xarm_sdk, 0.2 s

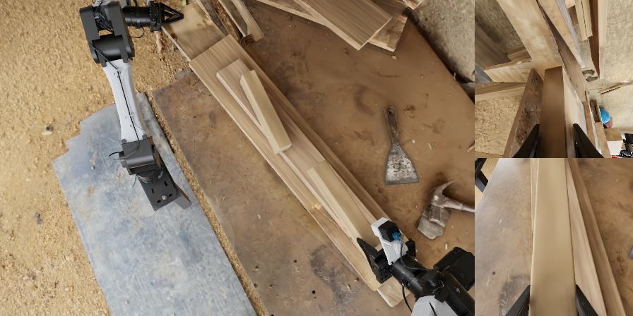R 385 -120 148, -7 74 -66, 100 5 -5, 40. L 289 701 29, 90 -36 -25, 10 -38 92, 34. Camera 106 5 1004, 12 22 -97, 87 -49 0
right.set_servo_cartesian([384.7, -120.4, 147.6, -176.1, -48.2, 90.1])
right.set_gripper_position(356)
left.set_servo_cartesian([289.4, 701.3, 28.8, 105.2, -17.8, 63.7])
left.set_gripper_position(308)

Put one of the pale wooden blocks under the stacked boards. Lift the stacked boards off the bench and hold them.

right.set_servo_cartesian([367.2, -121.4, 148.8, -177.0, -48.6, 90.5])
right.set_gripper_position(0)
left.set_servo_cartesian([288.4, 702.2, 38.1, 104.0, -19.2, 64.5])
left.set_gripper_position(0)
